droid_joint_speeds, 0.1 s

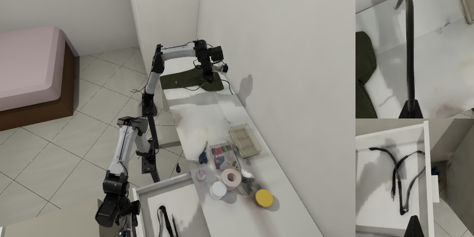R joints -106 89 73 -50 -23 -17, -37 -568 171, 27 -48 -84, -96 -16 -21, 0. L joints -4 110 119 -80 4 8, 422 156 238, 32 -9 -94, -23 -97 2, 5. Camera 133 -652 1061, 6 56 -83, 99 -10 0

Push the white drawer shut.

[0.01, 0.33, 0.18, -0.20, 0.34, -0.18, 1.00, 0.18, 0.00, -0.03, 0.03, -0.07, -0.25, 0.99]
